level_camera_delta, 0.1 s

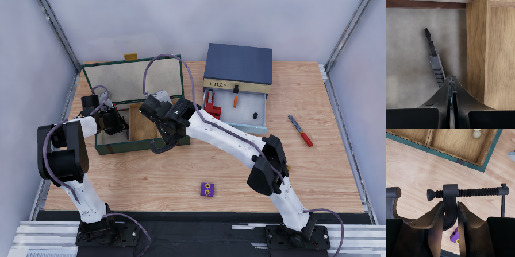R -78 808 463, -16 85 49, 89 -10 45, 17. L -278 946 587, 34 72 61, 87 -48 8, 0. Camera 974, -1 85 52, 100 1 0

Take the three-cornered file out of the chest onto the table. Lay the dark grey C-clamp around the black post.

R563474538500469509483 L481494499497496514500
